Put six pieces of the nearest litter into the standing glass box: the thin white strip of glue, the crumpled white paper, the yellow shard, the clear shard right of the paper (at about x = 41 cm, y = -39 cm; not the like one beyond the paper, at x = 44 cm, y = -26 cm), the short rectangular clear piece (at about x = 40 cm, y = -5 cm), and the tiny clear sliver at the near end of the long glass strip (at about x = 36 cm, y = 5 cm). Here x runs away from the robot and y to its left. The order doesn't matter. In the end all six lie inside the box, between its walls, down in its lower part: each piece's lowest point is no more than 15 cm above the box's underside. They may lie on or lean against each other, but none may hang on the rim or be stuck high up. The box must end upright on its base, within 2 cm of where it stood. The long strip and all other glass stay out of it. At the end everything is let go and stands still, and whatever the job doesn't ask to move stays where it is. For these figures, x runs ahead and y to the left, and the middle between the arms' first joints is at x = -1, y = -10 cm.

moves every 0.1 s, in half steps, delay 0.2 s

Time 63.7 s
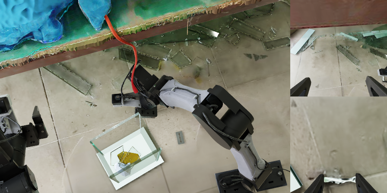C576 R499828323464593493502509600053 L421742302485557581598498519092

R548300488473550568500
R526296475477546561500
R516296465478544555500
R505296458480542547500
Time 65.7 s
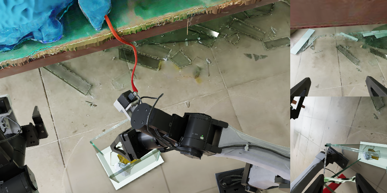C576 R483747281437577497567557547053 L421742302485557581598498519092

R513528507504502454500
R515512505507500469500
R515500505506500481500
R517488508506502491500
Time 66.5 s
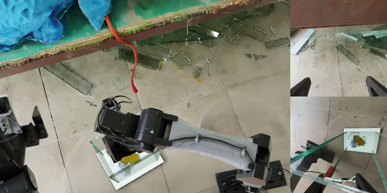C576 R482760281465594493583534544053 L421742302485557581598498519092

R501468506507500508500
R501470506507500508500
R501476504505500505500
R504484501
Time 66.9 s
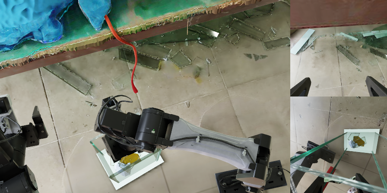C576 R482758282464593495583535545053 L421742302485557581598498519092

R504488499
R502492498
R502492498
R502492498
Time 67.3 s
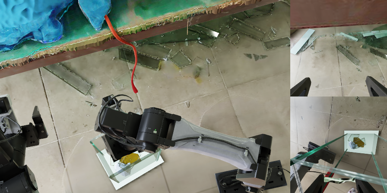C576 R482757282464593496583534545053 L421742302485557581598498519092

R500492498
R500492500
R502494500
R502494500
R502494500
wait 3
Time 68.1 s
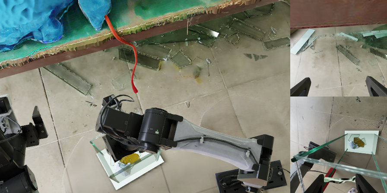C576 R482756282463593496582535545053 L421742302485557581598498519092

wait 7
R498502500500500500514 L506518501497498495460
R498502500500500500510 L509534504494494491460
R498502500500500500505 L521582507484484478460
L532618511476476468477
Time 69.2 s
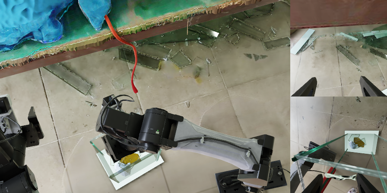C576 R482756282463593496582535545064 L422744302486558580598497519053

R502488498497500503500 L535644516470468461488
R505476495496500509500 L530650521468458458500
R502456490478498516500 L528652531466452460500
R500438482460496522500 L531654537464448460500
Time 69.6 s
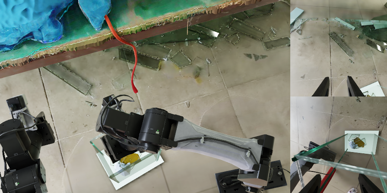C576 R483756282462593496582535545063 L431765304493573568595483527031

R505414487451498530500 L535650546463446461500
R514400484447498536500 L538644551463442463500
R548400484466504536500 L548630563458438468500
R577396486484512535500 L556620571452436474500
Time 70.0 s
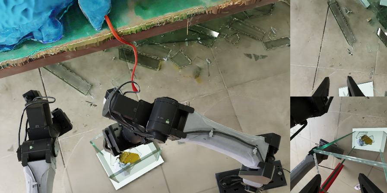C576 R483746284451585482577552536063 L439792310499589545582475551031

R618418494508524528500 L562588583452434484500
R636442513524536521500 L564568583453434492500
R646480535538546512500 L546552553452442496500
R645502558546552504500 L528548514449452499500
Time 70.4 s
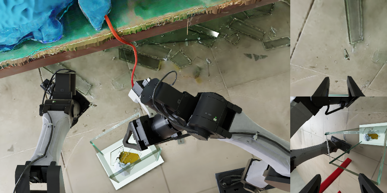C576 R502732282437576487571564530063 L450810326503597522562481576031

R631514565547552498500 L505546475454466503500
R618516568546550495500 L499544457462478504500
R586514559538540496500 L496534452471488504500
R561510552529530496500 L497524458476494505500
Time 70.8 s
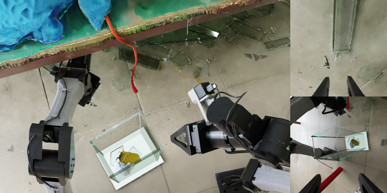C576 R527732286436574520576559527063 L454816333502599510547490588031

R524504540519518496500 L496518462481496504500
R502502531513510499500 L497516465481496504500
R489502522506504499500 L497516465481498504500
R488502518 L497516465481498504500
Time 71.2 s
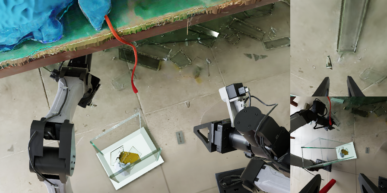C576 R536733291441572535580554524063 L454817332502600508546492589031

R486502517 L497514467483498504500
R486500517 L497508475487500503500
R489500514 L497502485493500503500
R492498509 L497500493
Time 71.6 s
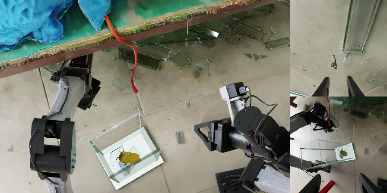C576 R536733291441572536581554524063 L454819329502600501545498589031

R495500505
R497500503
hold
hold
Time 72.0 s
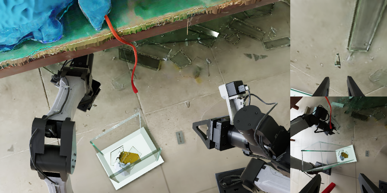C576 R535732292440570538580555525063 L454819328501600500545500589031

hold
hold
L500518500
L498536498
L499554496
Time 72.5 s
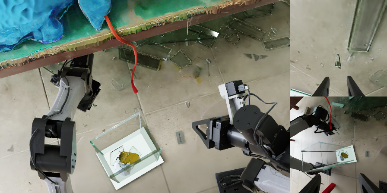C576 R535732293440571538580555524063 L454819328500600500545500589031

L497566493500502500500
L499554496
L500538502
L499524506
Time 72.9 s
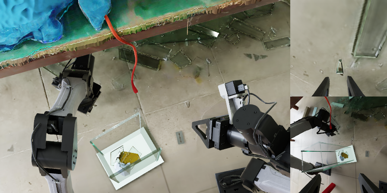C576 R535732293440571538580555524063 L454826326500600497545503589031

L499522504
L498524498
L499526494
L499522494
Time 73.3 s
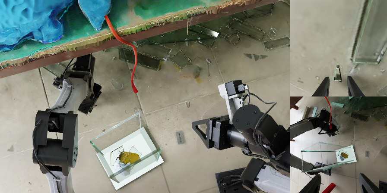C576 R535732293440571538580555524063 L454828328500600499545501589031

L499518496
L499514496
L499514494
L499514494
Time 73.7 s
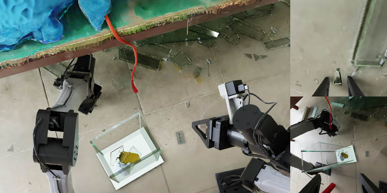C576 R535732293440571538580555524063 L454829328500600499545500589031

L499510496
L498508498
L498508498
L498508498
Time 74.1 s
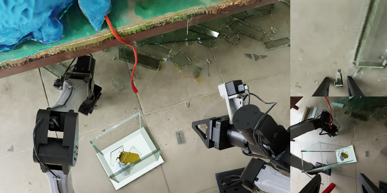C576 R535732293440571538580555524063 L454830327500600499545500589031

L498508498
L498508498
L498508498
L498508498
L498508498
L498508498
L498508498
L498508498500502500495
L498508498500500500495
L499508496500500500494
L497508493498500500494
L497508493498500500494
L496508491498500500494
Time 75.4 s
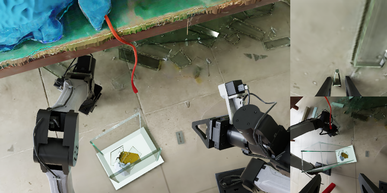C576 R535732293440571538580555524063 L454830328501600501545499589022

L494508489496500501494
L495508487496500501494
L495508487496500501494
L493508484494500501495
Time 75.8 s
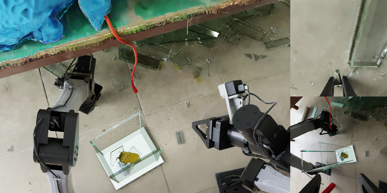C576 R535733293440571538580554524063 L455830329501600502545498589014

L493508484494500501495
L493508484494500501495
L495508485494500501507
L495508485
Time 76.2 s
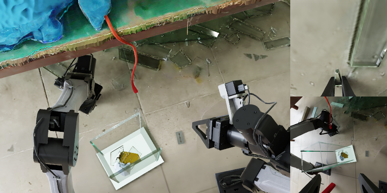C576 R535733293440571538580554524063 L455830329501600502545498589013

L495508485
L495498485494500501500
L495486485493500503500
L495454476500502498500
L491422467508504493500
L487382446524510483500
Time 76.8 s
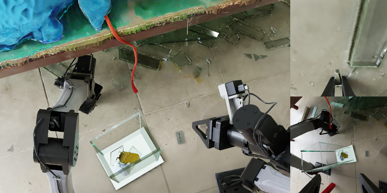C576 R535733293440571538580554524063 L455830328501600502545498589013

L489346445545514473500
L492324449562518466500
L500322461571522464500
L514322474568526468500
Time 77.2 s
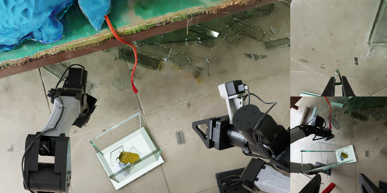C576 R535733293440571538580554524063 L451814314508599512548486587013

L523320478561528472500
L530316482549528480500
L536316475536528483500
L540306478531528488500
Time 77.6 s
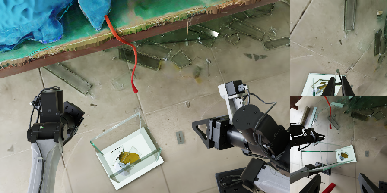C576 R535733293440571538580554524063 L451790308520589540552455573013

L542300474529528490500
L553306460526528493500
L565314446523528497500
L585332426521528498500
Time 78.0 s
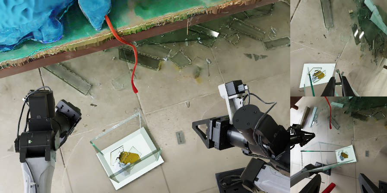C576 R535733293440571538580554524063 L454763308526583549557446561013

L592348413519528498500
L591386401515522499500
L583414399511516498500
L574456401500514498500
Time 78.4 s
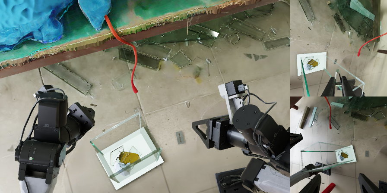C576 R535733293440571538580554524063 L471742298536580549569442544013

L566478410496510499500
L547506432490506500500
L533524450487502501500
L514554472480496506500
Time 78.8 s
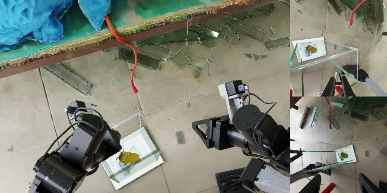C576 R535733293440571538580554524063 L486742283539584538578448534013

L508572483475494511500
L509554494480496508500
L512530503487496503500
L511498504
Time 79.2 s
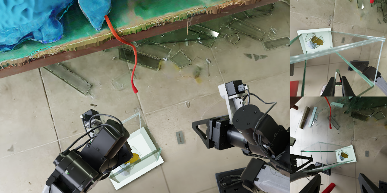C576 R535733293440571538580554524063 L488756280530592524582462543013

L510484500504498493500
L509478498506498491500
L507476497506498489500
L504476499506498489500
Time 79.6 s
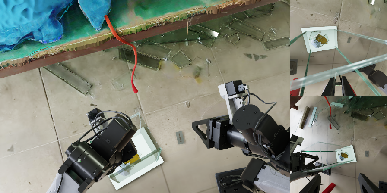C576 R535733293440571538580554524063 L488759280527594521583466544013

L504476501506498489500
L504476501506498491500
L504478501506500491500
L506480501506500491500
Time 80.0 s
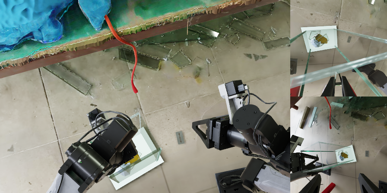C576 R535733293440571538580554524063 L488758280527594521582466545013

L506482501506500493500
L506488501503500495500
L506492501
L504496501
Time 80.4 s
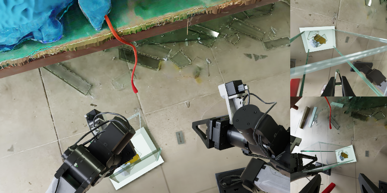C576 R535733293440571538580554524063 L488756280530592524581462544013

L504498501
hold
hold
hold
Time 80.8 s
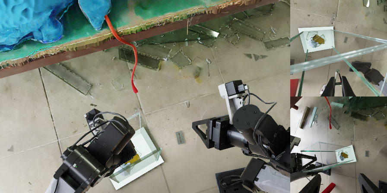C576 R535733293440571538580554524063 L489756281531592525581461544013

hold
L500500500500502500515
L500500500500500500515
L500500500500500500509
hold
L495488497505500497500
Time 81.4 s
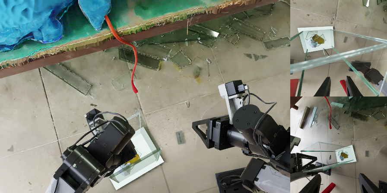C576 R535733293440571538580554524063 L489756281531592525581461544027

L491476492510500492500
L494454499519500488500
L498438510526498485500
L491424512526494485500
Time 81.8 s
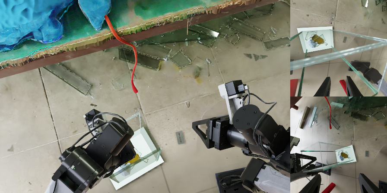C576 R535733293440571538580554524063 L488753280533590528580457543027

L481420512523490487500
L452424504518482494500
L424434494512474503500
L414458490504472511500
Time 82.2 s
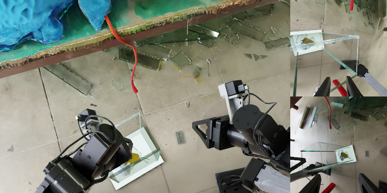C576 R535733293440571538580554524063 L488739281543581539573443537027

L419482487499474516500
L443504488494482517500
L461516492493488515500
L473516494496492511500
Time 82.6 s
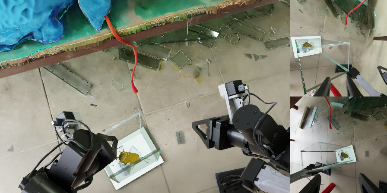C576 R535733293440571538580554524063 L479731280538580547569442542027

L478514499498492510500
L480512500498492510500
L480512500498492510500
L484510501498494508500
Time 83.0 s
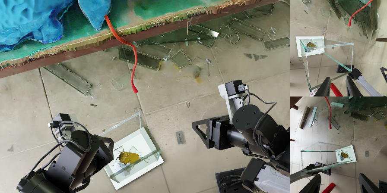C576 R535733293440571538580554524063 L478732280536581547570444544027

L488508499499496506500
L494506501
L496504499
hold
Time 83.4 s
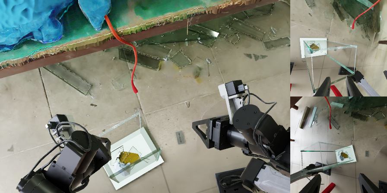C576 R535733293440571538580554524063 L476732280532582547571446546027

hold
hold
hold
hold
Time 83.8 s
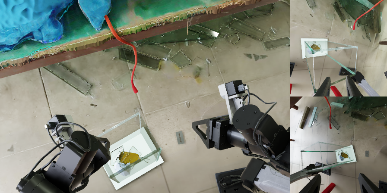C576 R535733293440571538580554524063 L476733280532582547571446546027

hold
hold
hold
hold
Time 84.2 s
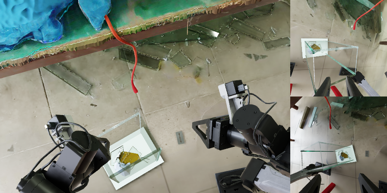C576 R535733293440571538580554524063 L476733280532582547571447546027

hold
hold
hold
hold
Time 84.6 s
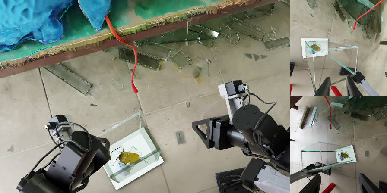C576 R535733293440571538580554524063 L476733280532582547571447546027

hold
hold
hold
hold
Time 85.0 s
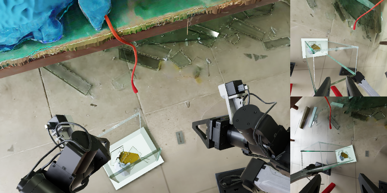C576 R535733293440571538580554524063 L476733280532582547571447546027

done
